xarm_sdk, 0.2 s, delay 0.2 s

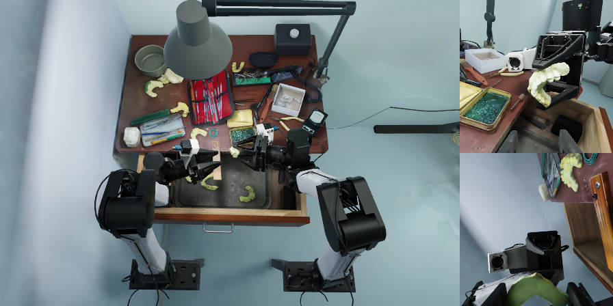R 356 15 113, 17 98 -14, -31 -8 -95, 54. L 338 81 96, 31 -95 -3, -92 -31 24, 38. Camera 72 25 916, 33 2 -94, 1 -100 -1
right.set_servo_cartesian([356.4, 15.2, 112.8, -98.4, 16.7, -12.1])
right.set_gripper_position(482)
left.set_servo_cartesian([337.6, 80.8, 96.1, 97.5, -75.8, 11.1])
left.set_gripper_position(339)

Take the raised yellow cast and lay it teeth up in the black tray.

right.set_servo_cartesian([348.9, 26.5, 103.9, -98.0, 17.4, -12.4])
right.set_gripper_position(121)
left.set_servo_cartesian([344.0, 82.4, 108.6, 94.7, -79.2, 15.2])
left.set_gripper_position(338)
